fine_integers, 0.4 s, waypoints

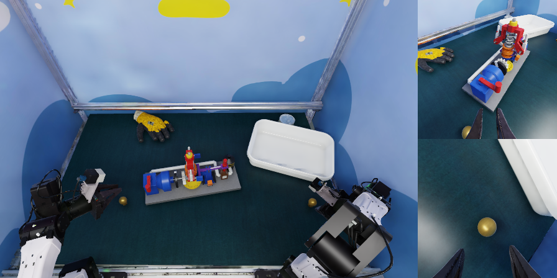R 235 -471 70, 49 19 -85, 66 -72 22, 51. L 235 235 196, 66 -65 -38, -71 -71 0, 16. Camera -125 -58 883, 64 -1 -77, -1 -100 0
23506,-47113,7010,27710,11670,8627,5070,23518,23544,19601,21275,-8813,14319,1595

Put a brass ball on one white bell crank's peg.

25846,-46081,2960,28314,10612,8728,5166,23519,23562,19597,21281,-8818,14325,1504
